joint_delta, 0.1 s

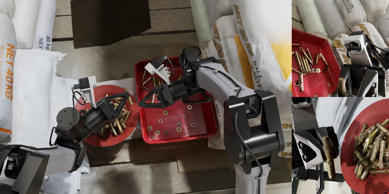R joints 9 125 90 -55 -74 -26, 378 -35 225, -14 95 -27, 46 -18 -87, 31. L joints -20 110 38 70 34 -57, 397 20 246, 59 -81 -5, -40 -34 85, 9. Camera 52 -21 934, 44 -3 -90, -10 -99 -2

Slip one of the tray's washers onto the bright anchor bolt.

R494495512454619533501 L468512509506424608491
